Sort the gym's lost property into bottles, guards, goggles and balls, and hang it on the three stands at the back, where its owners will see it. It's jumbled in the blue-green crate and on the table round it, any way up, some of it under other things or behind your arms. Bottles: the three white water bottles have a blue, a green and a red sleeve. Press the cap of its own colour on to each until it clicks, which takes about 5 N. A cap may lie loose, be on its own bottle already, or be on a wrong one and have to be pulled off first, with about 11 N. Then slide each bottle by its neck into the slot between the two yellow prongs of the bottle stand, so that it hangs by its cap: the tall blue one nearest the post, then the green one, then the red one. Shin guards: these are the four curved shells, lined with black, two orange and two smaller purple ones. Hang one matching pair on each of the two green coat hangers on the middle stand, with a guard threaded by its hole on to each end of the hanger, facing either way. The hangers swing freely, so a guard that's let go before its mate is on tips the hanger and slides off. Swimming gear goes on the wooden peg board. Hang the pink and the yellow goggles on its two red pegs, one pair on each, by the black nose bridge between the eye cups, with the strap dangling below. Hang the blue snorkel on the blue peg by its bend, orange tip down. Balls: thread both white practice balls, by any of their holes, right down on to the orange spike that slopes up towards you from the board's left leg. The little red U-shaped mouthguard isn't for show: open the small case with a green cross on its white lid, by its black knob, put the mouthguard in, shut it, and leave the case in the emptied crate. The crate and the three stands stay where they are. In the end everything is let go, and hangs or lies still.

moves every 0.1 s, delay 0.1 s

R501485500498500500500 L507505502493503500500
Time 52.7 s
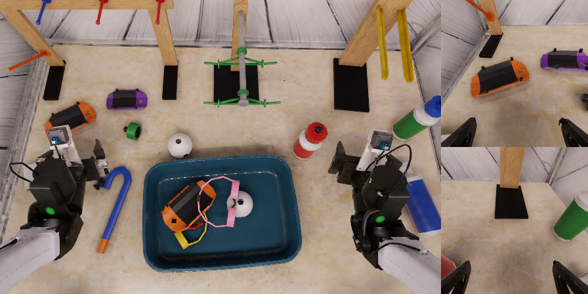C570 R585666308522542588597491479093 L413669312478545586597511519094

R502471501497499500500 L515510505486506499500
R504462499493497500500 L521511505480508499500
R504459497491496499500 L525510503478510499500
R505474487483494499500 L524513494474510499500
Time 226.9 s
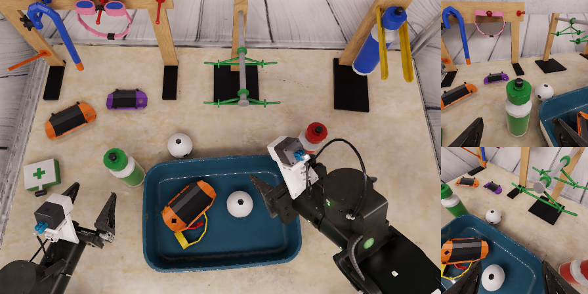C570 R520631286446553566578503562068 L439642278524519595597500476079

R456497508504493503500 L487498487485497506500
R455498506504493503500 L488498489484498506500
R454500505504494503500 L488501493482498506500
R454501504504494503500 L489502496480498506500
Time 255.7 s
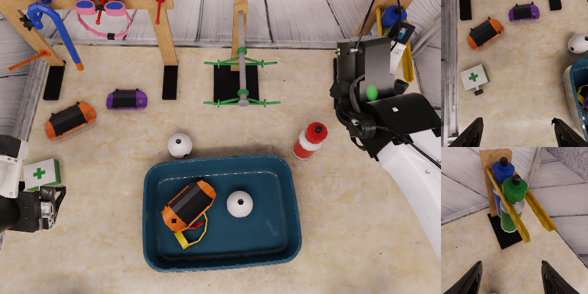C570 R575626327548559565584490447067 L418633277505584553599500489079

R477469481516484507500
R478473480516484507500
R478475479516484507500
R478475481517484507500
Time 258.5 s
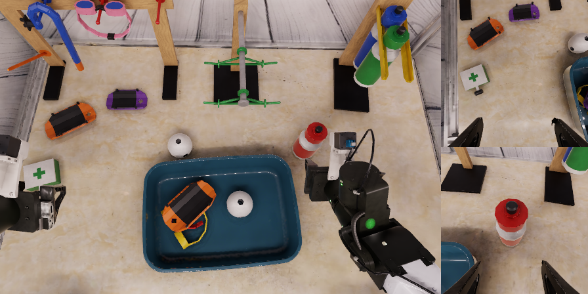C570 R557655297497564577600500504067 L418633277505584553599500489079

R498471515512501504500
R499475512510501503500
R499478510509501503500
R499482507507501502500
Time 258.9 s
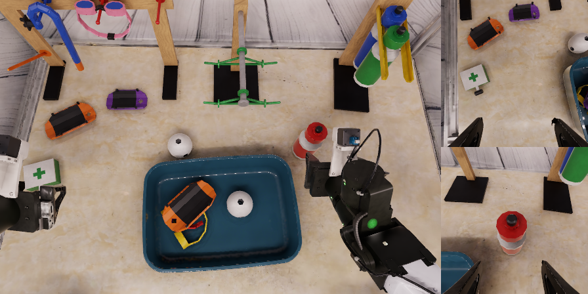C570 R557651299497558581600501503067 L418633277505584553599500489079

R499489505504501501500
R500496502
hold
R500504498
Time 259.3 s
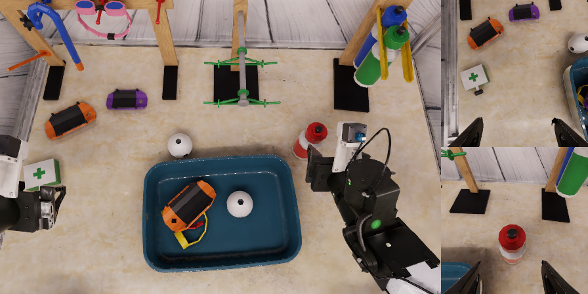C570 R557647301496553585600503503067 L418633277505584553599500489079

R500504498
R500504498
R500504499
R500504499
R500504499
R500504499
R500504499
R499511509
R497517518498500500500
R495519524498499500500
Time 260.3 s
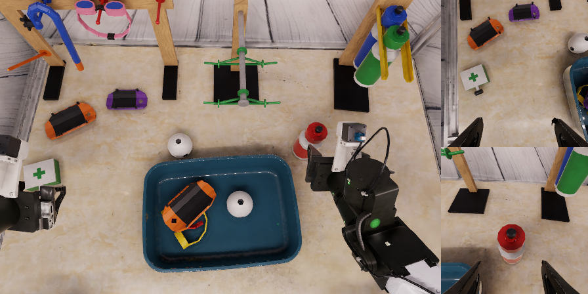C570 R557649302497555584600502502067 L418633277505584553599500489079

R495507520
R496498520504499502500
R496495519505498503500
R496499520504498502500
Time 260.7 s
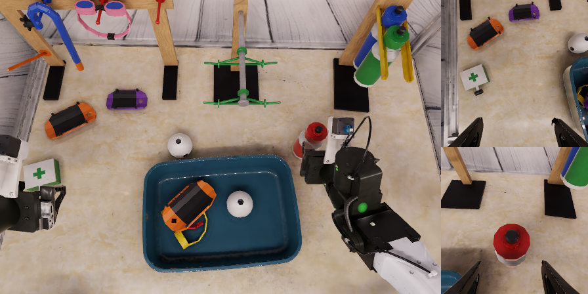C570 R556655306498558582600501501067 L418633277505584553599500489079

R496501517503498502500
R495500515503498501500
R496498514503498501500
R496498514503498501500
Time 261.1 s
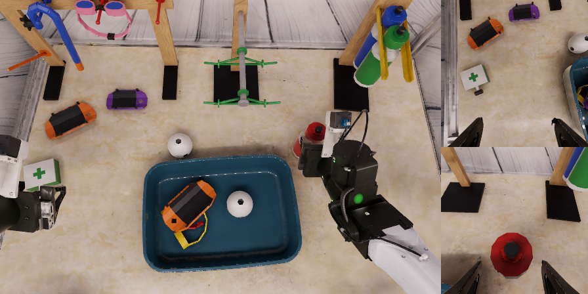C570 R556657310498558582600502501067 L418633277505584553599500489079

R497499513503498501500
R497500511503498501500
R497499509503498501500
R497497507503498501500
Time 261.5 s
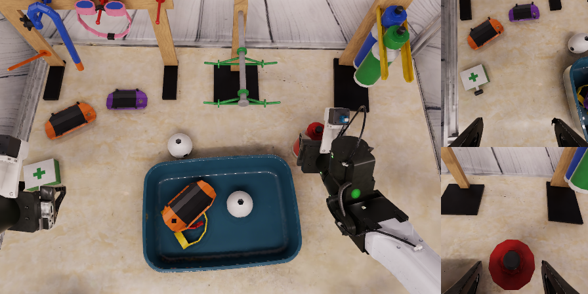C570 R556658313498557582600503501067 L418633277505584553599500489079

R497496506502498500500
R497496505502498500500
R498497505
R498499504
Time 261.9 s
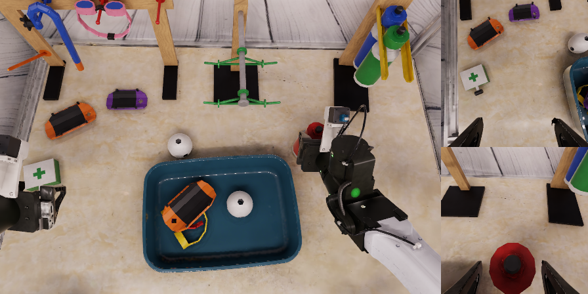C570 R556657313497556583600503501067 L418633277505584553599500489079

R498499503
R498498503
R499497502
R500498502
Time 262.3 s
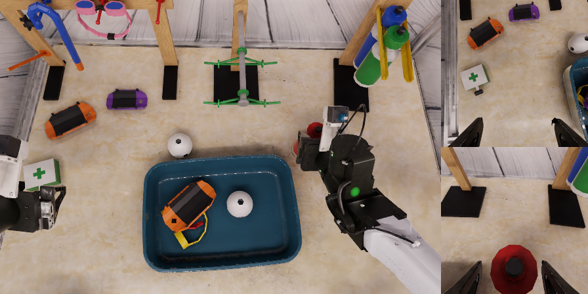C570 R555657314496556583600503502067 L418633277505584553599500489079

hold
hold
hold
hold
R500501499500500500464
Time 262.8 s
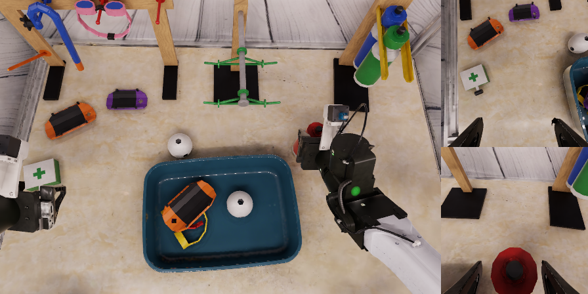C570 R555657314496555583600503503067 L418633277505584553599500489079

R500501499500500500464
R500501499500500500480
R500501499499500500486
R500501499499500500486
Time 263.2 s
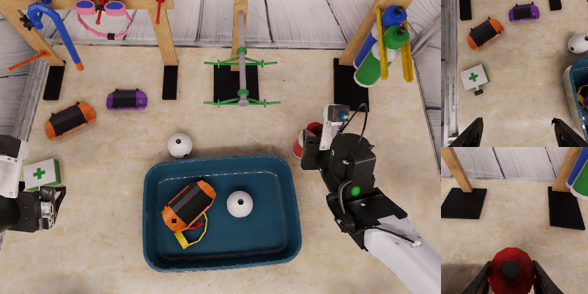C570 R555657314496555583600503503046 L418633277505584553599500489079

R500501499499500500486
R499492499
R498482499
R498469499
R499458498
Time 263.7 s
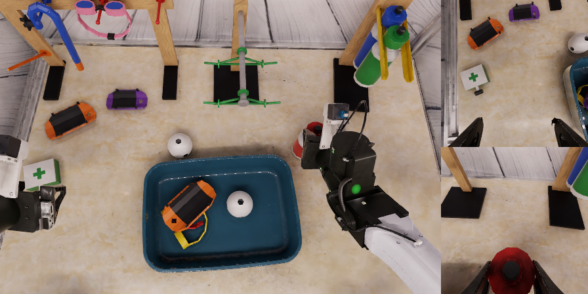C570 R555656315496557582600502503046 L418633277505584553599500489079

R500461498503500501490
R500470498504500501490
R500484497
R500490497
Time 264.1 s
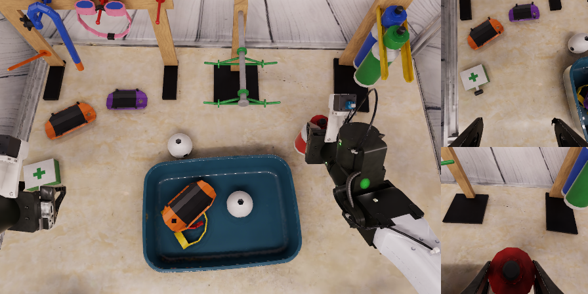C570 R555648315496557582600502503046 L418633277505584553599500489079

R499489499
R499487500503500501490
R499486501504500501490
R500487501503500501490
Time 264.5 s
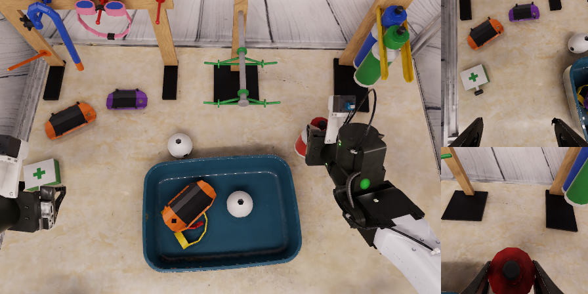C570 R556649314497558581600502503046 L418633277505584553599500489079

R500490502503500501490
R499495502
R499499501
hold
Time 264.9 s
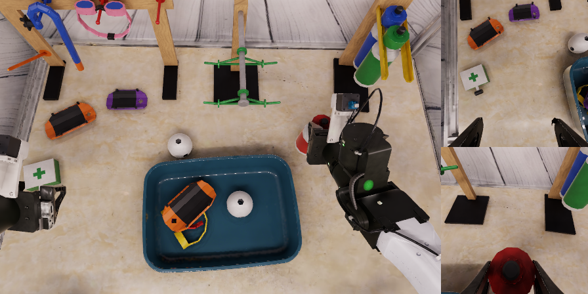C570 R556646314496556583600503503046 L418633277505584553599500489079

hold
R505485501 L497505507501504504500
R509471502500502500490 L495509515501508509500
R510465501 L494511518501509511500
R522469498500504500490 L492514522501510514500
R533482493498506500490 L491513523501511515500
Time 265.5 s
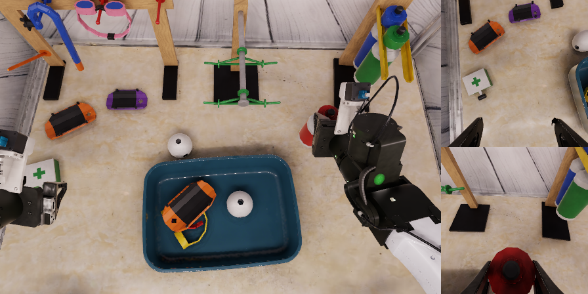C570 R557636316497553585600504502046 L417636280503585553599506484079

R538494491495506499490 L491512523502511516500
R540497490495507499490 L491512524502512516500
R539495490496506499490 L491513524502512517500
R537493489497506499490 L491512523502511517500
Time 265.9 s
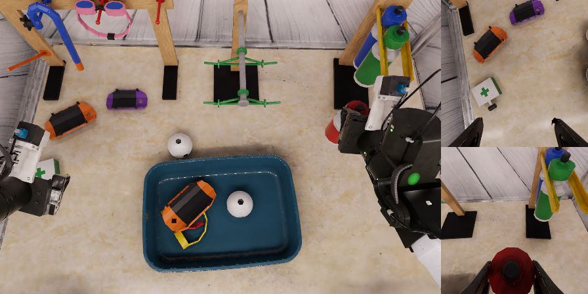C570 R570631314504553585600504492046 L415640286498584554595519474079

R538491489497506499490 L491514523501511517486
R538491489498506500490 L490514523501512517486
R536492490498506500490 L491513522501511517492
R527496506498504500490 L491514522501511517485
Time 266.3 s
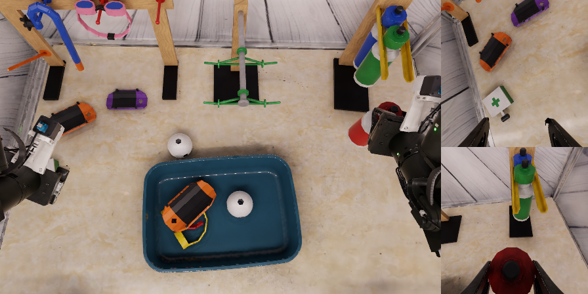C570 R583627311512553584598505483046 L413644292492584554587532463066

R517498524 L492515522501512518485
R510501533 L492514521501511517492
R506510525496499500490 L492516522500512519485
R503513511496499500490 L492517524499513521485
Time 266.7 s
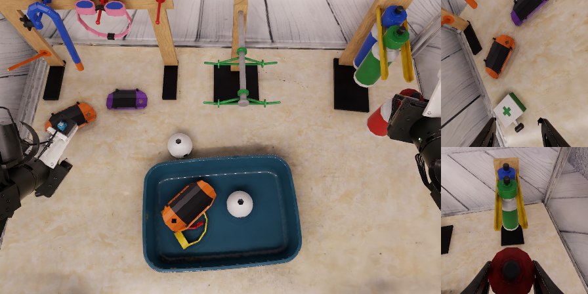C570 R590623317515553584598505479046 L412649298486582556577544454048

R501509503 L491520525499514523485
R501507503 L491522525498515524492
R501507503 L489525527498515524500
R501507502 L489525528499514524500
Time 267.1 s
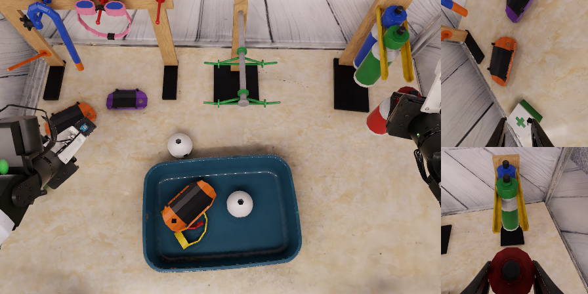C570 R590624318515554583598505480046 L410656304478580556559556442029

R501507502 L491519522500511518500
R501506502 L491516519501507513500
R501504501 L490511518502504509500
L490513517502502506500
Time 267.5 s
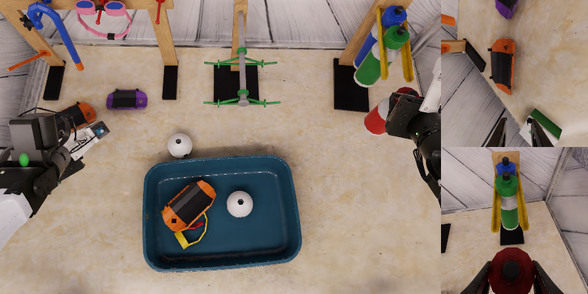C570 R591626319515555582598504480046 L408663310472577557543563436029

L491514514501502505500
L492512511501501504500
L491510509501500503500
L492510507
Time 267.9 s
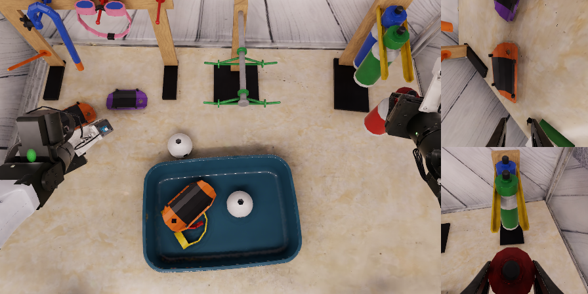C570 R591626319514555582598504480046 L407666315471576559539565435029

L492510506
L492510506
L493510506500500502500
L494508505
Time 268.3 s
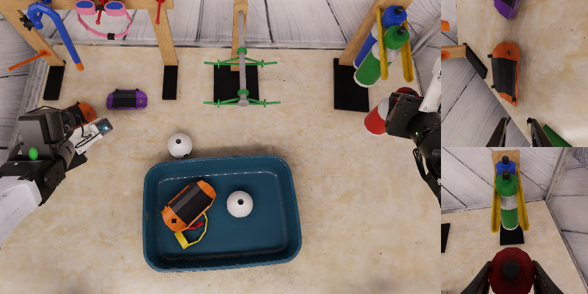C570 R591626319514555582598504480046 L406669316470575559538566435029

L496505503
L496503502
L496503501
L496503501
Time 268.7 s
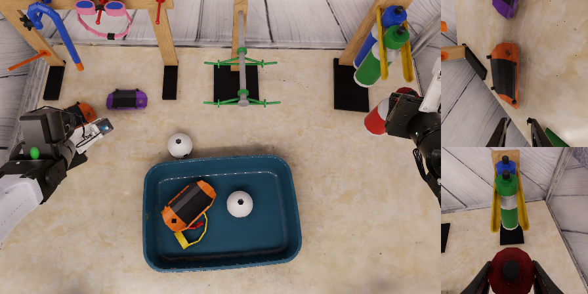C570 R591626319514555582598504480046 L406670317470575559537566435029

L497503501
L498504500
L498503500
L499502499
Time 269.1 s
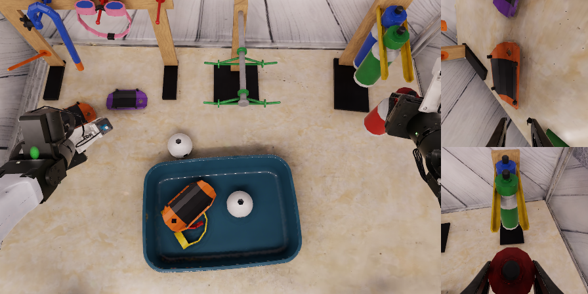C570 R591626319514555582598504480046 L405670317470575559537566435029

hold
hold
hold
R500499507
R500499513
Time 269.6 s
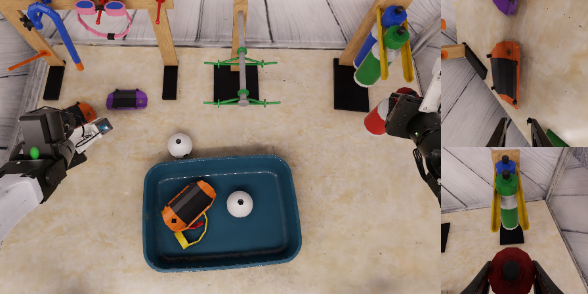C570 R591626319514555582598504480046 L405670317469575559537567435029

R500500519
R500504521
R500505521500500499490
R500503521
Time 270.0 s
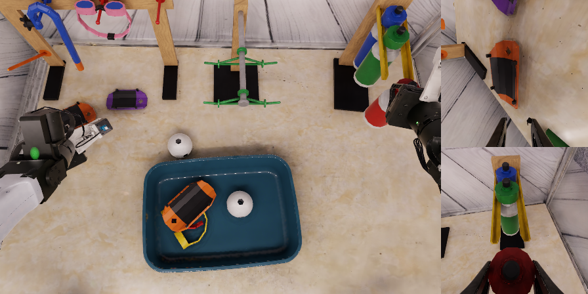C570 R591625324514555582598504480046 L405670317469575559537567435029

R500501515
R500499510
R499499506
R499499505
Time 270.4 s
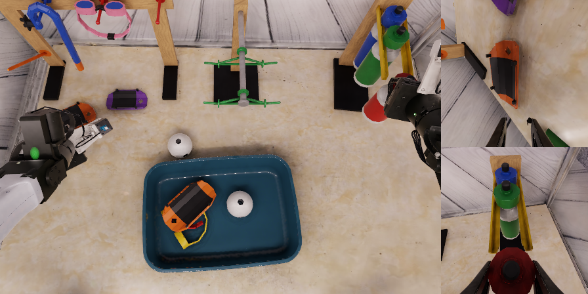C570 R592626327514556582598504480046 L405670317469575559537567435029

R499499505
R500499505
R500500508
R501500510
R501500512
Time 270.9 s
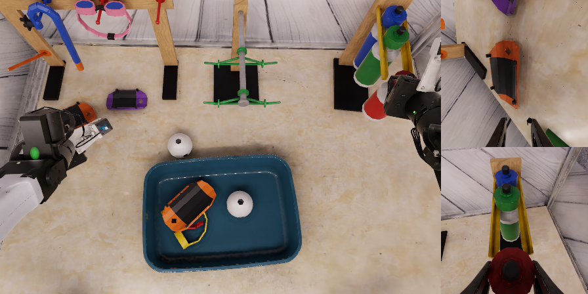C570 R592626329515555582598504480046 L405670317469575559537567435029

R500500512
R500500512
R500500511
R500502511
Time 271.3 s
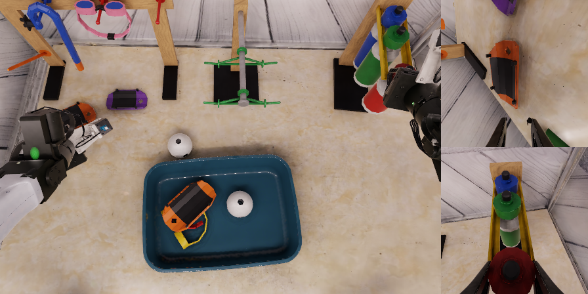C570 R593626333515554583598504480046 L405670317469575559537567435029

R500503511
R500504512
R500504512
R500503509
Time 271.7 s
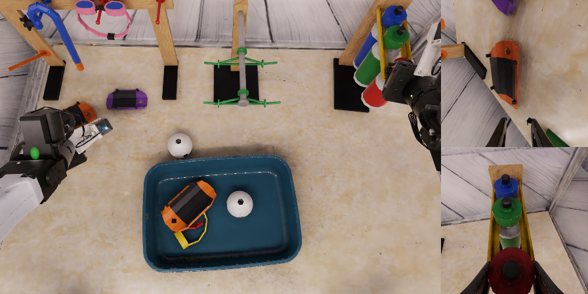C570 R593627337515554583598504480046 L405670317469575559537567435029

R500502507
R500502507
R500503508
R500504508
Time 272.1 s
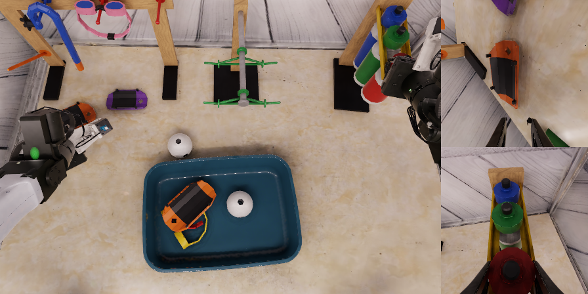C570 R593627340515554583598504480046 L405670317469575559537567435029

R500505507
R499504505
R499504503
R499504500
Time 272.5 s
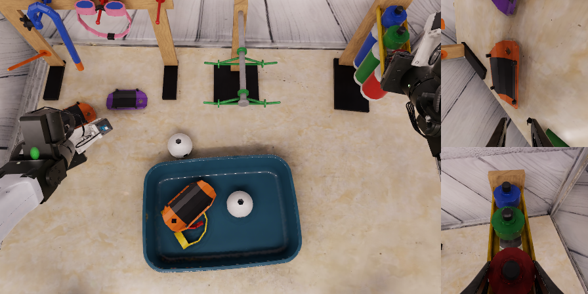C570 R594627342514554583598504480046 L405670317469575559537567435029

R500503500
R499503500
R500504499
R500503499
R500503499
R500503499
R500503499
R499503499
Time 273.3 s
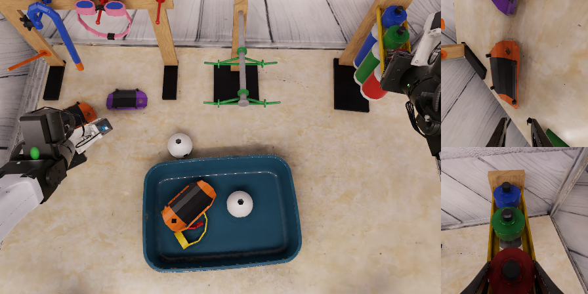C570 R594627342515554583598504480046 L405670317469575559537567435029

R499503499
R500503499
R500503499
R500504499499500500507
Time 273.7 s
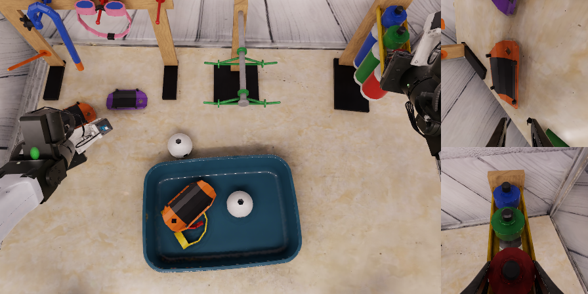C570 R594627342515554583598503480046 L405670317469575559537567435029

R500505499
R500505499499500500509
R500505499
R500505499
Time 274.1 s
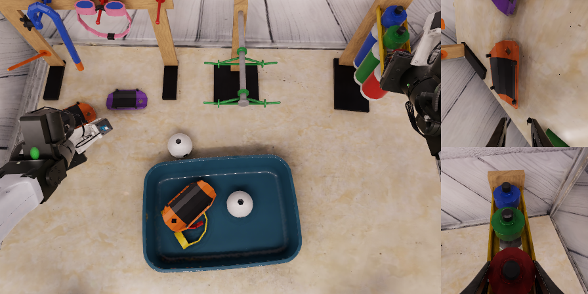C570 R594627342515554583598503480046 L405670317469575559537567435029

R500505499
R500505499
R500505499
R500505499
R500505499
R500505499
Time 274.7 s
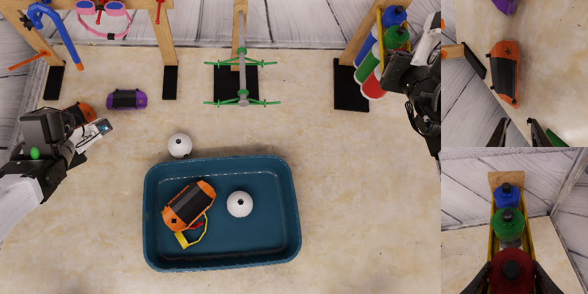C570 R594627342515553583598503480046 L405671317469575559537566435029

R500504498
R500504498
R500504498498500501514
R500504498
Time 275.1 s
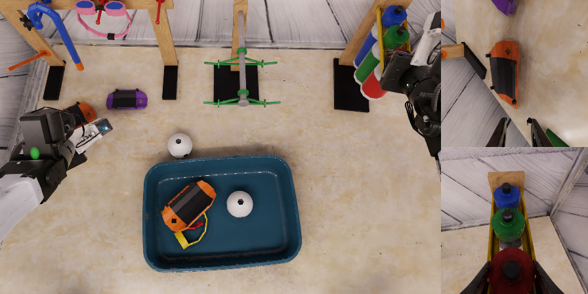C570 R593627343515553584598504480048 L405671317469575559537566435029

R502504498498500500495
R503504498498501500486
R502504498498500501492
R501503499499500501495
